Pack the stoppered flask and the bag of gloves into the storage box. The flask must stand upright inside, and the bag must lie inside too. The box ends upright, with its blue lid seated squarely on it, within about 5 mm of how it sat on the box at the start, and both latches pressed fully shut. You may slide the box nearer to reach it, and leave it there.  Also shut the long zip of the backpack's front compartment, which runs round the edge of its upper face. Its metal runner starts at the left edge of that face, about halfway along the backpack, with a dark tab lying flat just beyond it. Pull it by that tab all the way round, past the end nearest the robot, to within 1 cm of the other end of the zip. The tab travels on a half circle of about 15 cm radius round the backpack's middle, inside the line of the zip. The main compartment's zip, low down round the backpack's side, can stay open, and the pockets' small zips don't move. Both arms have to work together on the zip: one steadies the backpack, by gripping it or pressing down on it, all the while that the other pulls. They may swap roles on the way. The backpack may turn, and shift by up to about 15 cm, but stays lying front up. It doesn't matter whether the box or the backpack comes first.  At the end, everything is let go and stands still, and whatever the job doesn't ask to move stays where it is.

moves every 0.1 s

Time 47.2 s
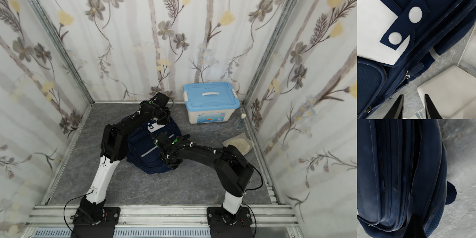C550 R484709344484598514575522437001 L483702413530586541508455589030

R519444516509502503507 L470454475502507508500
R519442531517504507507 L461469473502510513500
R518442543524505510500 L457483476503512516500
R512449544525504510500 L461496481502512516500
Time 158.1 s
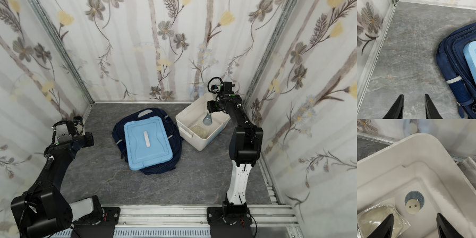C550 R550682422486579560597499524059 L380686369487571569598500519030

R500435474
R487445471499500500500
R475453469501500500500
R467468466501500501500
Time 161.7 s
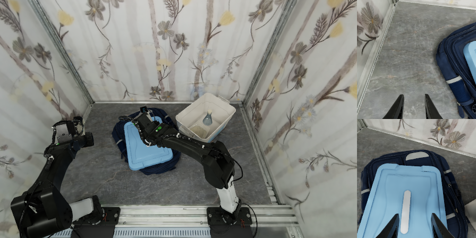C550 R457677379478564574595496532044 L380686369487571569598500519030

R483512500506505505495
R492519505506506505495
R494527506506506504500
R495525504505505503500
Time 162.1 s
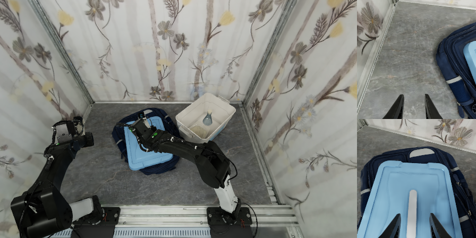C550 R454686379478562575595496531040 L380686369487571569598500519030

R495521504504504503500
R495513503505504504500
R496510504505504504500
R497511503504504503500
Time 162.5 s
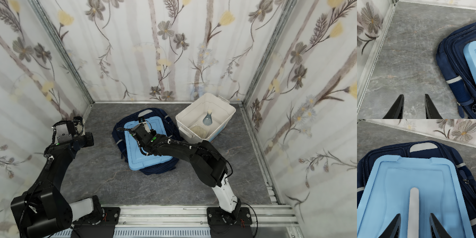C550 R453693379478561576595497531040 L380686369487571569598500519030

R498511502504504503500
R499508502504504503500
R500506501504504502500
R500504501503504502500
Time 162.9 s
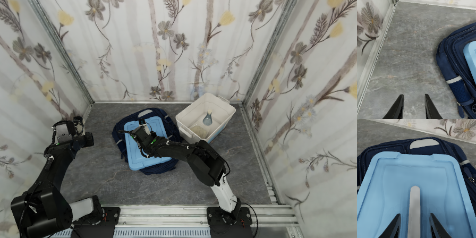C550 R452697380477561576595497530040 L380686369487571569598500519030

R500505501503504502500
R500506501503504502500
R501505500503503501500
R501502500503503501500
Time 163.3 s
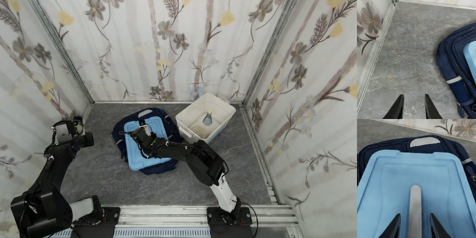C550 R452699380477561576595498530040 L380686369487571569598500519030

R501499500503503501500
R501498500503503501500
R502498500502503501500
R502499500502503501500
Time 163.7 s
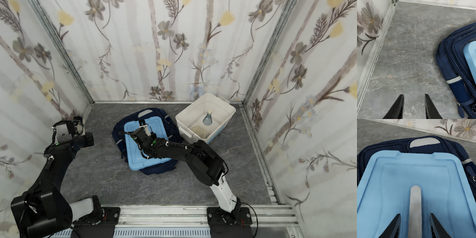C550 R452699380477560577595498530040 L380686369487571569598500519030

R502498500502503501500
R501498500502503501500
R500498500
hold
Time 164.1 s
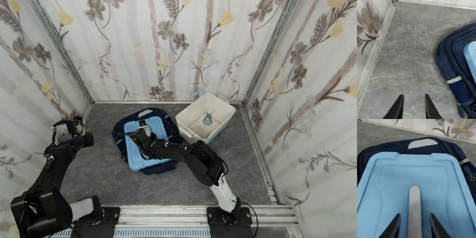C550 R452699380479558578596498528040 L380686369487571569598500519030

hold
hold
hold
R500507500
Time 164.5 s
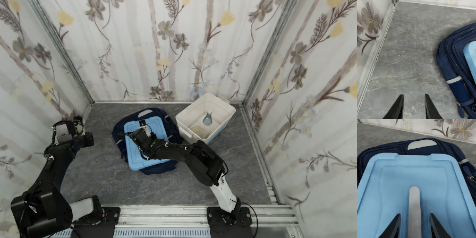C550 R452699380479558579596498527040 L380686369487571569598500519030

R500513499
R499517499
R499514499
R498511500
